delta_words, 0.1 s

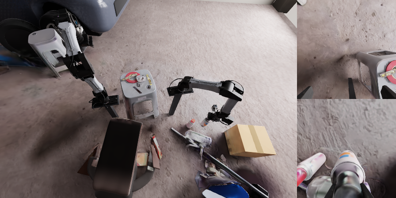R 586 1062 423, 5 97 24, 96 2 -28, 33. L -441 502 731, -9 88 46, 98 0 18, 94. Camera 820, -1 86 52, 100 1 0

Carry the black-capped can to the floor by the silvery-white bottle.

R left 7 down 31 near 5 tipaway 6 cw 3 tipright 2 close 33 L right 0 tipaway 0 open 1
